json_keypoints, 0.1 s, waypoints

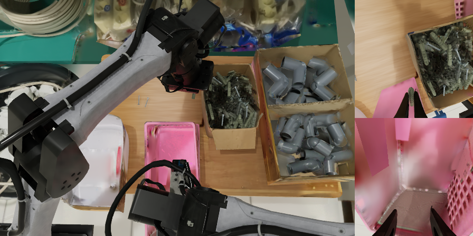R 66 10 73, -2 15 -99, 7 -99 -15, 42. L 360 -29 124, 10 -24 -97, -24 -95 21, 5. Camera 59 4 729, 35 1 -94, 2 -100 0
{"right": {"points": [68.0, -8.5, 191.1, 63.8, 40.6, 77.4, 68.1, -20.6, 67.8]}, "left": {"points": [348.5, -0.3, 239.6, 357.1, -40.6, 126.1, 363.2, -16.5, 120.9]}}

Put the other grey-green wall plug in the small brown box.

{"right": {"points": [67.3, -7.2, 190.9, 63.4, 40.8, 76.7, 67.6, -20.4, 67.6]}, "left": {"points": [349.2, -41.9, 251.8, 361.0, -83.5, 139.4, 365.6, -64.7, 134.7]}}
